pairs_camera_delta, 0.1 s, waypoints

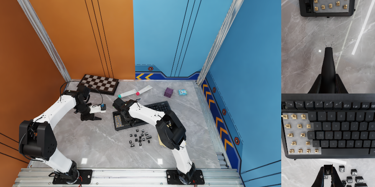R -72 188 900, -3 44 90, 97 -21 14, 14. L -300 153 862, 17 58 80, 23 76 -60, 23. Camera 885, 0 -64 -77

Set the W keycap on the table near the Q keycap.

R: position x=+28 y=+22 z=-30 rotation rx=+2.1 ry=-1.6 rz=+1.8 grip=-4 | L: rotation rx=-0.3 ry=-0.1 rz=-0.1 grip=-23
